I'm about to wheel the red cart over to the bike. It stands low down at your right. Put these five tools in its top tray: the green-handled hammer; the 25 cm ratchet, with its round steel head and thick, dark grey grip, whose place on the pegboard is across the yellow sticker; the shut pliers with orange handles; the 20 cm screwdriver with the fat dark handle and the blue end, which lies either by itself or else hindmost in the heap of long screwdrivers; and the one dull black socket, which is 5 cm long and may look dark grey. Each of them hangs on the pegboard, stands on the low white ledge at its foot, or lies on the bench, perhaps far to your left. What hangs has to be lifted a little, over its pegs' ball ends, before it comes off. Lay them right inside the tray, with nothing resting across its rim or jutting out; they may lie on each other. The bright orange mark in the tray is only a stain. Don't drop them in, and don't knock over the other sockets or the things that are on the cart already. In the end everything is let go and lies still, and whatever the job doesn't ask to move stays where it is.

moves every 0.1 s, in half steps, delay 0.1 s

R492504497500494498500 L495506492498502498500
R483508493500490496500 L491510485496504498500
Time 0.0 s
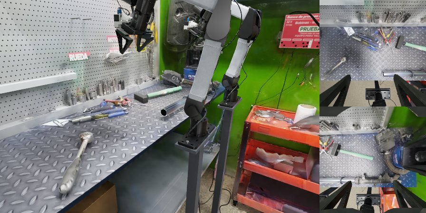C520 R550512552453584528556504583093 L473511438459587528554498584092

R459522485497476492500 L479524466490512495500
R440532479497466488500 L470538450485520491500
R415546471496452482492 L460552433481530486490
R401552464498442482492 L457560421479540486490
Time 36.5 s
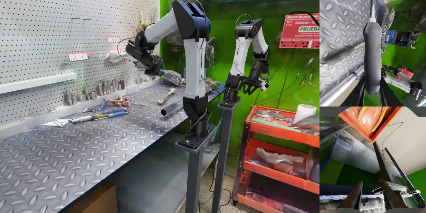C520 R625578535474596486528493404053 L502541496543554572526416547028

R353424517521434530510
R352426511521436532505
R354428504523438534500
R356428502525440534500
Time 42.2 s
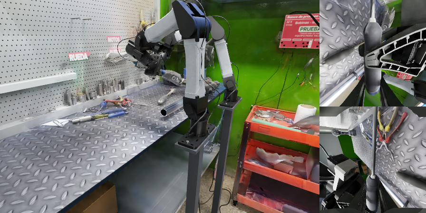C520 R488545500448551432530586541025 L502541496543554572526416547028

R500498500500500500488
R500498500500500500488
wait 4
L500500500500500500538
L500500500500500500538
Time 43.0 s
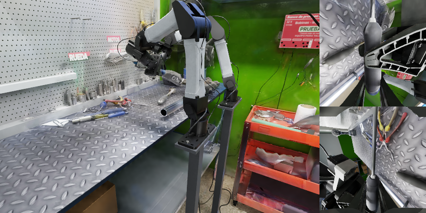C520 R488545500448551432530586541025 L502541496543554572527416547042

L500500500500500500523
hold
R505498510 L497496494
R511498517 L493494491
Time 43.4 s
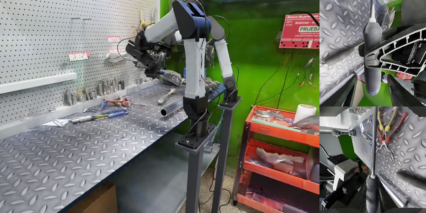C520 R488545500448551432531586541025 L502541496543554572526416547065

R531496537500504498490 L482482475
R547492560500510498490 L471470466
R579490576497520490490 L452454452505500510500
R605494577494528482490 L445448444507500513500
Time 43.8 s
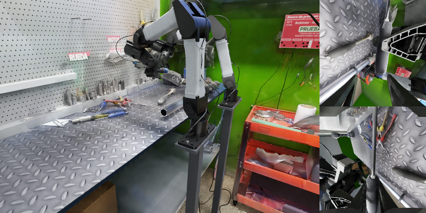C520 R496544508446554435538584539025 L501538489546555570522417551065

R626500569492538473490 L440454433504502526500
R636504565491546469490 L442462427499502536500
R641512558491552463490 L442474413488502553500
R643518554490556459490 L443480402481502564500
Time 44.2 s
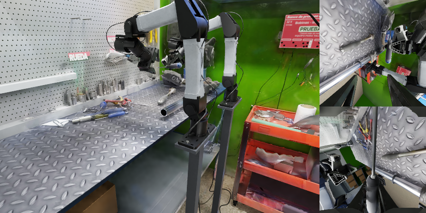C520 R519541520440559447558579523025 L494530478538561570530420553065

R639526550488558459490 L444482390472502571500
R636532547488560459490 L444488384466500573500
R632536545488560459490 L443490378460500572500
R632538543488560459490 L443488372456498570500
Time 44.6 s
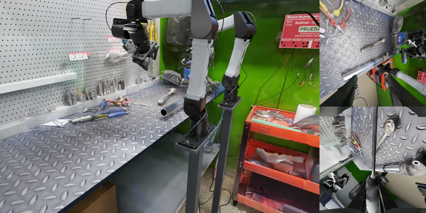C520 R542541528437569465575566496025 L488525462513577562553442562065

R630540539488562459490 L443486370453498566500
R627542535488562459490 L443482370451498564500
R627544529485560461490 L450482380453498556500
R629546527483560461490 L455482391456498550500
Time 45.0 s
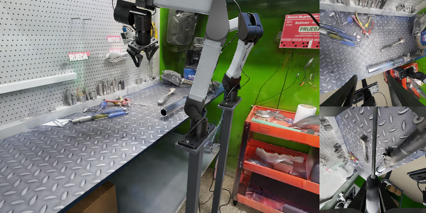C520 R563544535441579486578552464025 L482522444484587546565474571065

R630550523479560462490 L463488415465498537500
R632550517479558464490 L468490434470498527500
R635556510475556466490 L476498458479498514500
R637560504473554468490 L481502471485498509500
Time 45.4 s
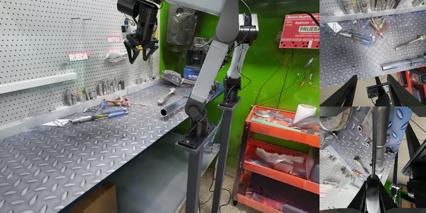C520 R584549541452588502564536432025 L480520435470589535568494573065

R640568498470554472490 L484500479490498505500
R644574492466556475490 L487500483492496505500
R649580485466556477490 L487500485492496503500
R648584475466556481490 L487502485494496503500
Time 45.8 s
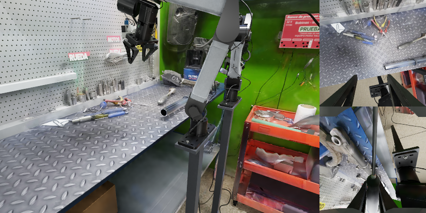C520 R608558543466594508539521410025 L479520434469589533568497573065

R649588461464556483490 L487500487494496503500
R644588451465558487490 L491500493
R642590444467558489490 L494500497
R642588444469558489490 L496502500
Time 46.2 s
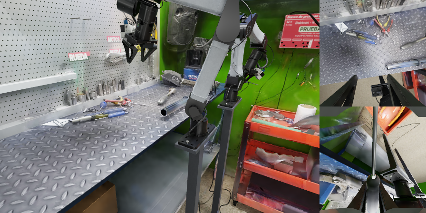C520 R633571540478597508507510401025 L478519432467589531567499574065

R642584442471558488490 L496504502
R646580441475560488490 L498504502
R643580440477560488490
R641582436479560488490
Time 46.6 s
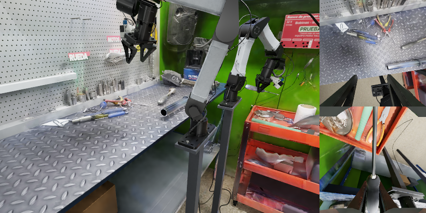C520 R658583533488599506474503403025 L478520432467589530567500574065

R637584434481560488490
R635588432483560485490
R619594436483556487490
R599602439485552491490
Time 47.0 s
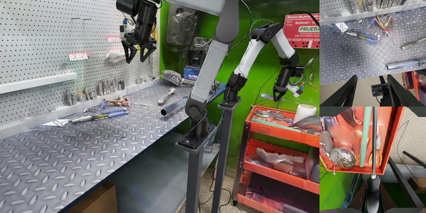C520 R682596525502600504447504416025 L478520432467589530567500574065

R566612450486540497490
R541622460488530501490
R512630473490518505490
R498634478491510507490
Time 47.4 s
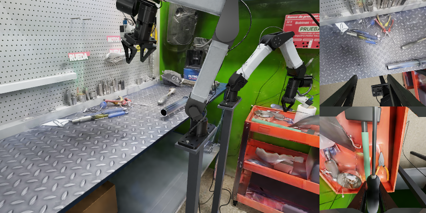C520 R693612521508600502434506425025 L478520432467589530567500574065

R486626481491508509490
R482618481491506511490
R482600481491504509490
R487586483491504507490
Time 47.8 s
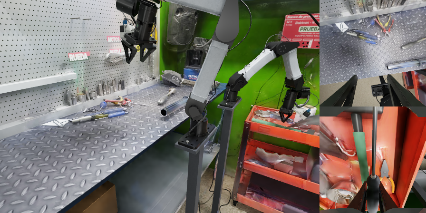C520 R693628521506600501433505426025 L478520432467589530567500574065

R487568487491502507490
R487560489491502507490
R485548491491502507490
R483542491492502505490
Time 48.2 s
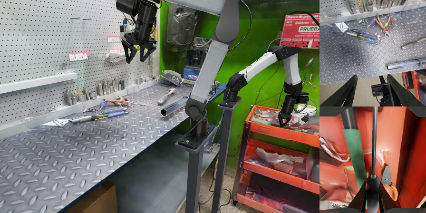C520 R693634521506600501433504426025 L478520432467589530567500574065

R483536487492502505490
R481534488491502507490
R475534486491502509490
R477534486491502509490
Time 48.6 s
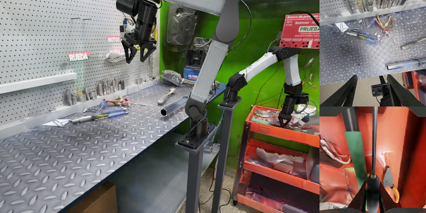C520 R694634521507600501433505426025 L478520432467589530567500574065

R477534486491502509490
R477534486491502509490
R479528490493502507490
R490516495
R498504498
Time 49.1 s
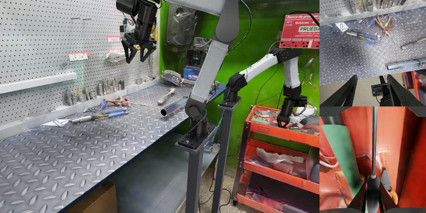C520 R691638519503600497432500427025 L478520432467589530567500574065

hold
hold
hold
hold
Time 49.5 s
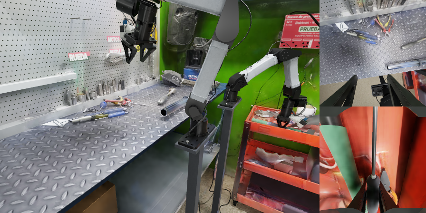C520 R691638519504600497432500427025 L478520432467589530567500574065

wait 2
R500502500500498500520
R498500500500498500520
R498500500500498500513
hold
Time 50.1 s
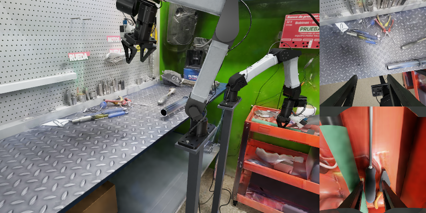C520 R691638519504600497432500427043 L478520432467589530567500574065

R498494500
R498486500
R498460500
R500432500
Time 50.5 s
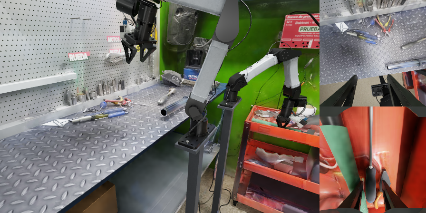C520 R691638519503600497432500427043 L478520432467589530567499574065

R504390502
R516358505501498494500
R503346512501492494500
R483350517500488496500
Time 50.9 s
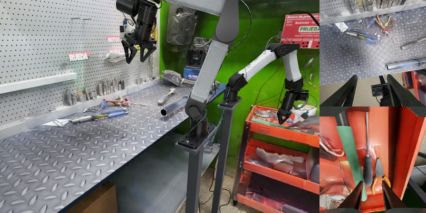C520 R689618520500600496433497426043 L478520432467590530567499574065

R444366529496476500500
R415382535493466507500
R391394539491458509500
R381402540491454509500
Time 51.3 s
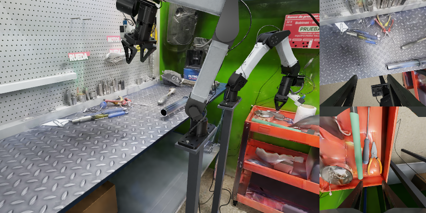C520 R676602526495600493445491417043 L478520432467590530567499574065

R375404537491452509500
R373408535491452509500
R372412531493452507500
R370418529494454504500
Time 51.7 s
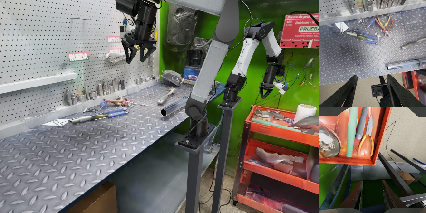C520 R654587533490598485471482406043 L478520432467590530567499574065

R366422526496454502500
R361426522498454502500
R361432516500456502507
R361438512504458502507
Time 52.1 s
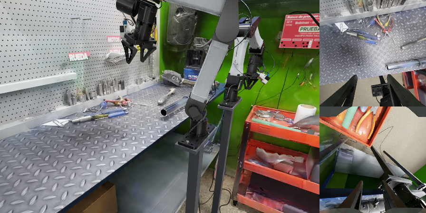C520 R630574538493597479503479402047 L478520432467590530567499574065

R360446506506462503500
R362450502506464505500
R367458495504466506500
R371462491505468508500
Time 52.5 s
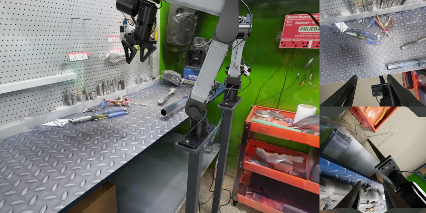C520 R608565540499598479533480408050 L478520432467590530567499574065

R377466488507472507500
R379466488507472507500
R377466490509474507500
R377466488509474507500
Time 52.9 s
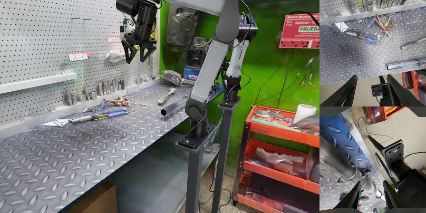C520 R587562538502598480557483420050 L478520432467590530567499574065

R370470483507474507500
R366474479504474506500
R359480472506476505500
R355482466508476505500
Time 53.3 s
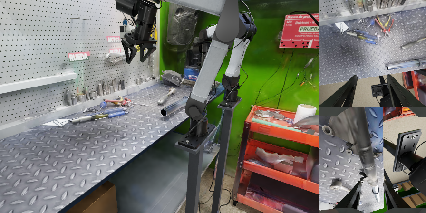C520 R565558534505599485575486436050 L478520432467590530567499574065

R352484460510478505500
R350486459510478505500
R352490455514480505500
R351494453517480507500
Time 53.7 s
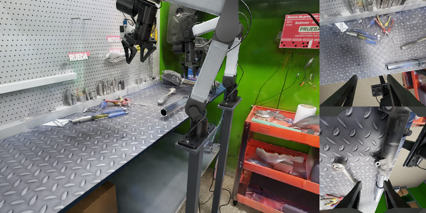C520 R539558526505600492588491452050 L478520432467590530567499574065

R364502453519484506500
R372510457521486506500
R401520466518490504500
R424526476516494505500
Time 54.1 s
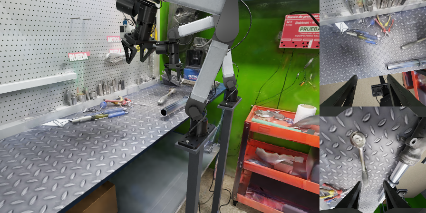C520 R515562516502600502594498466050 L478520432467590530567499574065

R459522493512498503500
R478516502508502503500
R491506507506504501500
R497502506
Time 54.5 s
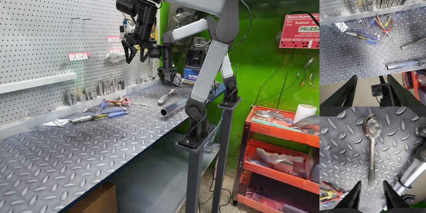C520 R510565515501600505594501467050 L478520432467590530567499574065

R500500504
R500498504
R500496504
R500496504
R500498502
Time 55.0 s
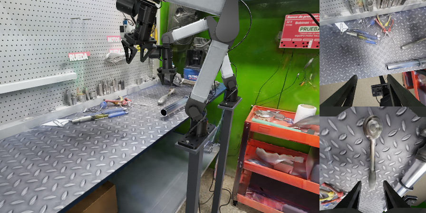C520 R511565515501600506594501466050 L478520432467590530567499574065

R500496502
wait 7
R500510500
R502520500
R508544501
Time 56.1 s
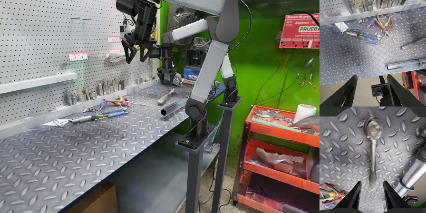C520 R509565516499600507594503465050 L478520432467590530567499574065

R518570500
R524582500499502492500
R524582500499502492500
R524574500497502490500
